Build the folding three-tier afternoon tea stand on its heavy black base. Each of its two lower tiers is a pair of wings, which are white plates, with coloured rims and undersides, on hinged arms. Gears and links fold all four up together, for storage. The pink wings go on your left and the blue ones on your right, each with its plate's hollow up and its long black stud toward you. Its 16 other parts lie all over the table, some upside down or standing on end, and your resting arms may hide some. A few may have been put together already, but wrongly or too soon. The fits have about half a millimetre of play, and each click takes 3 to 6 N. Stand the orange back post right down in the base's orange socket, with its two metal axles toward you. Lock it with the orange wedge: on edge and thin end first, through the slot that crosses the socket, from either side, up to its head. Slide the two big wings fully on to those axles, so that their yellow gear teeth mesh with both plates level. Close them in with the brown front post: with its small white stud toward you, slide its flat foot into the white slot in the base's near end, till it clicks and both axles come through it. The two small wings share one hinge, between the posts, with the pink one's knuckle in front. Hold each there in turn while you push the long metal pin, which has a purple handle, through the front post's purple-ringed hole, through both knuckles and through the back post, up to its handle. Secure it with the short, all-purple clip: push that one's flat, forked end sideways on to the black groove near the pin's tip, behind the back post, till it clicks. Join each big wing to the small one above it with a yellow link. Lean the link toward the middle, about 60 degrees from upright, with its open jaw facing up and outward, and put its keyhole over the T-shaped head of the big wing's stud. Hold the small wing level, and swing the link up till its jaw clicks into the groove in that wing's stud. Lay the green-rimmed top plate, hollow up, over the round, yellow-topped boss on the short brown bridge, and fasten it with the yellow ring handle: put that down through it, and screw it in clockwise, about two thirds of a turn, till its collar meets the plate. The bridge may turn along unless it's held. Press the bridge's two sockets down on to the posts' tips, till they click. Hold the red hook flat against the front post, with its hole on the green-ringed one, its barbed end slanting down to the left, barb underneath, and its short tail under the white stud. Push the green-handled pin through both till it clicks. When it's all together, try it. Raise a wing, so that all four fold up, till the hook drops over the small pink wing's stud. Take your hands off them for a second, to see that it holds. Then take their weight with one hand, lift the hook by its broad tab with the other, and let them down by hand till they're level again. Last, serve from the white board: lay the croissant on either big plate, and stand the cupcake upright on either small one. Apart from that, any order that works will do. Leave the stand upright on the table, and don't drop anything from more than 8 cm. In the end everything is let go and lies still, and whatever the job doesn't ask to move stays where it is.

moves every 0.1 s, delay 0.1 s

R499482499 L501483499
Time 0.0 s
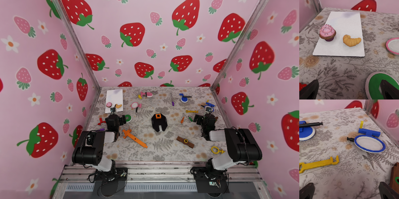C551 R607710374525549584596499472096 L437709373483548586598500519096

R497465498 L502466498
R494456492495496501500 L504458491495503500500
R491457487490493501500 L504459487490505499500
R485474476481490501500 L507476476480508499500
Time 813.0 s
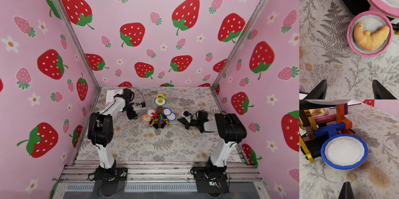C551 R558717369417538542545499589000 L473703373530594514531505405071

L475483516511486491500
L471485518512484491500
L470485521514483490500
L464487521515480489500
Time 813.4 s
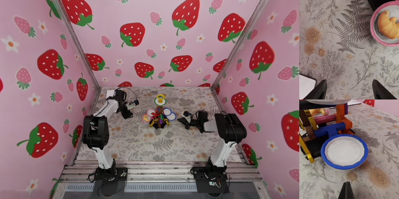C551 R558717369417538542545499589000 L463703376532591526546509412071

L459486525516477489500
L460484527517477489500
L462484528518478489500
L461483528518478489500
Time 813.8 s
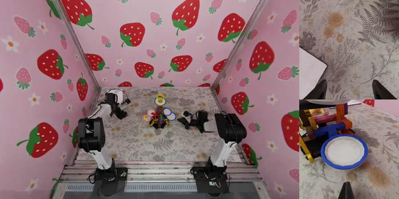C551 R558717369417538542545499589000 L450706380532586541565511425071

L460482529518478490500
L459481529519477490500
L458481529519477490500
L458483528519477490500
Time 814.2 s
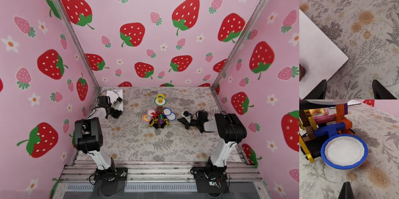C551 R558717369417538542545499589000 L438707385527578556582512444071

L458484528519477490500
L459489528518477490500
L461494527517478490500
L471494521513483493500
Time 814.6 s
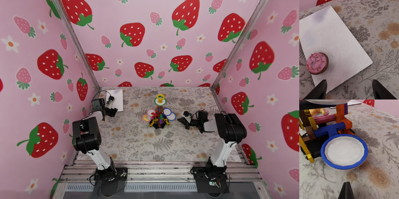C551 R558717369417538542545499589000 L426707390519568571593510465071

L474493520513484494500
L475492519513484496500
L473495518512484496500
L475496514510486497500
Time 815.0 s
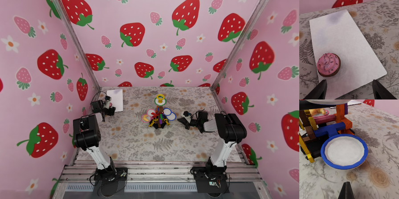C551 R558717369417538542545499589000 L421709394514561578598505479071

L478495513509487498500
L482494512509488499500
L484495511509489499500
L485497509508490499500
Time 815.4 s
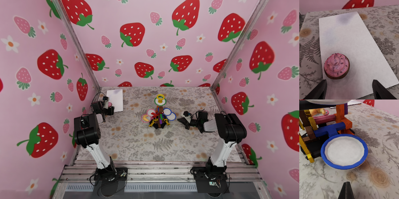C551 R558717369417538542545499589000 L417712397508557582599502489071

L486497509508490500500
L486496510508490500500
L487494509507491500500
L488492508506493501500
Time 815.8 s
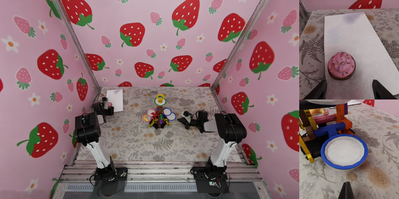C551 R558717369417538542545499589000 L415714398504555583600500495071

L490490506506495501500
L491490505505496501500
L492492504505496501500
L492493504504497502500
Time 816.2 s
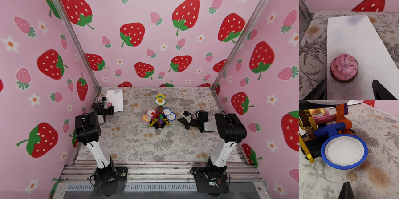C551 R558717369417538542545499589000 L415714399502553585600499498071

L494494503503497502500
L495496502502498501500
L497497501
L499499501
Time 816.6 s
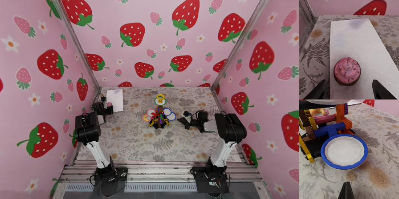C551 R558717369417538542545499589000 L413712400500551586600500500071

L500500500
hold
hold
L500503506500501500506
L499505511500501500506
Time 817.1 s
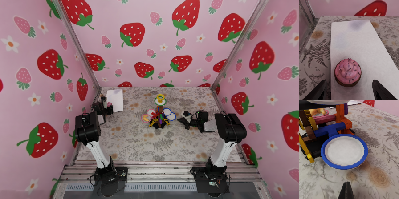C551 R558717369417538542545499589000 L413712400500550586600500500072

L498504512
L497499515
L497494515
L497495515
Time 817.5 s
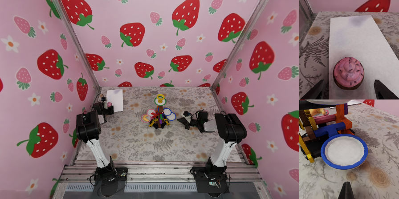C551 R558717369417538542545499589000 L413716402500552585600500500076

L498496512
L499496511
L499496512
L500496514
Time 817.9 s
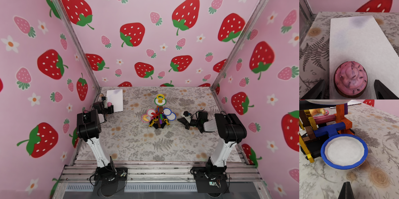C551 R558717369417538542545499589000 L412717404500552585600500500076

L500495512
L501494510
L501492508
L501492508
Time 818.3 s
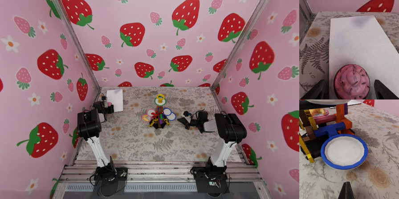C551 R558717369417538542545499589000 L412718405500552585600500500076

L501492507
L501493507
L501494506
L501497503
hold
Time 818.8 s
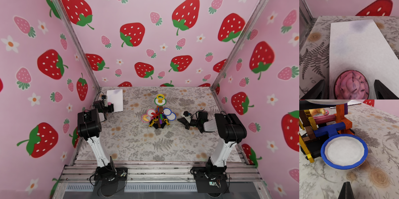C551 R558717369417538542545499589000 L412716407500550586600500500076

hold
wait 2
L500501500500500500495
L500500500500500500495
L500500500500500500494
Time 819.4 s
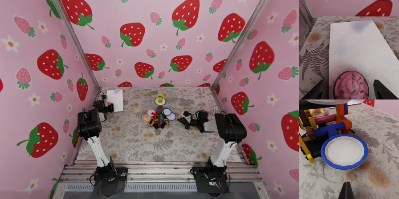C551 R558717369417538542545499589000 L412716407500550586600500500073

L500499500500500500494
L500500500500500500494
L500500500500500500494
L500500500500500500494
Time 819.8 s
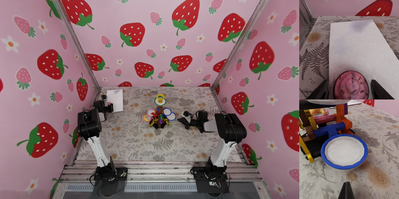C551 R558717369417538542545499589000 L412716407500550586600500500065

L500499500500500500494
L500500500500500500494
L500500500500500500494
L500500500500500500494
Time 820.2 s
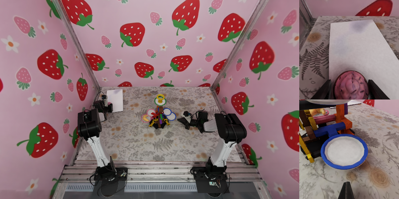C551 R558717369417538542545499589000 L412716407500550586600500500056

L500500500500500500494
L500500500500500500494
L500500500500500500494
L500500500500500500495
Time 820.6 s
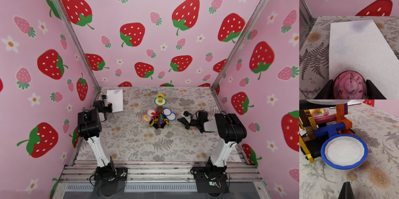C551 R558717369417538542545499589000 L412716407500550586600500500051

L500500500500500500495
L500500500500500500507
hold
hold
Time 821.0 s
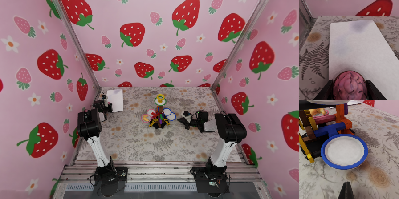C551 R558717369417538542545499589000 L412716407500550586600500500051

hold
L501488499
L501477498
L513470491500505500500
L525464485500511500500
L531463482501514501500
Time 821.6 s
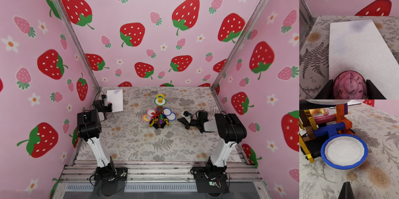C551 R558717369417538542545499589000 L413713406501551586600500499051

L539473477500518500500
L544484473498521500500
L545489472497521500500
L547487473498522500500
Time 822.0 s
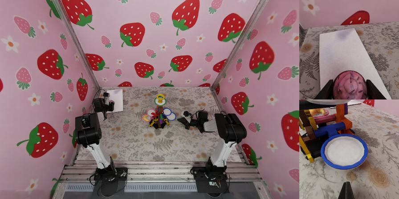C551 R558717369417538542545499589000 L422703402512550586599501485051

L548484474499523500500
L545485476499522499500
L545486475499523499500
L547488473499523499500
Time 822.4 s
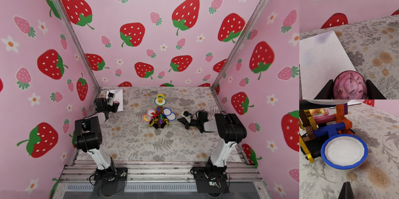C551 R558717369417538542545499589000 L435699397528550582594501467051

L544489474499522499500
L546487473499523499500
L546487473499523499500
L543486474499522499500
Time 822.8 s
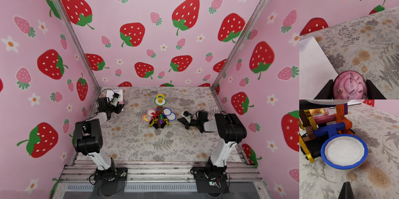C551 R558717369417538542545499589000 L447696393543551574586500450051

L544483475500522499500
L544479476501523499500
L540477479502521499500
L542476478502522499500
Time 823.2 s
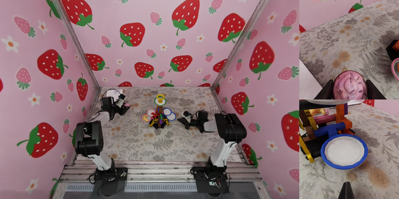C551 R558717369417538542545499589000 L459694387557552563575498434051

L543477476502522498500
L540479476501521498500
L541478475501522498500
L541477475501523498500
